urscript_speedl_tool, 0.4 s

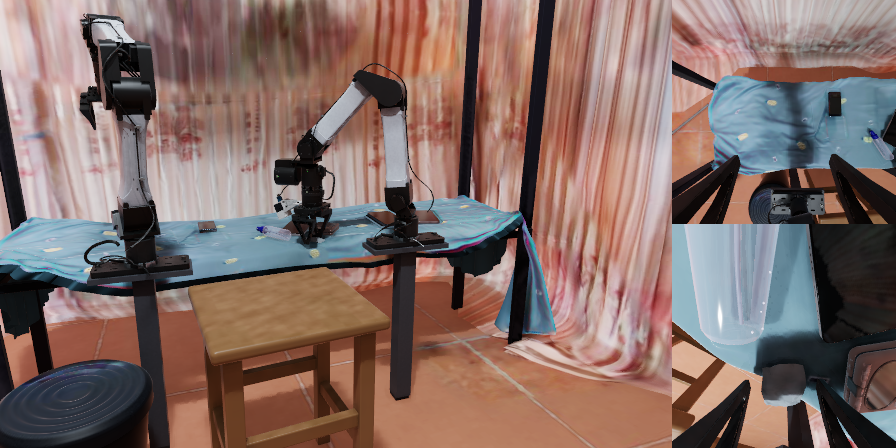R -64 355 1262, 1 100 0, 43 0 90, 71. L -562 51 1233, -17 87 45, 94 2 33, 95. Camera 367, 0 25 97, 100 0 0

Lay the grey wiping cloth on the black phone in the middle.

speedl(in_tool([0.000, 0.000, 0.000, 0.00, 0.00, 0.00]), a=5) # right
rq_move(100) # right
speedl(in_tool([0.000, 0.000, 0.000, 0.00, 0.00, 0.00]), a=5) # left
rq_move(0) # left
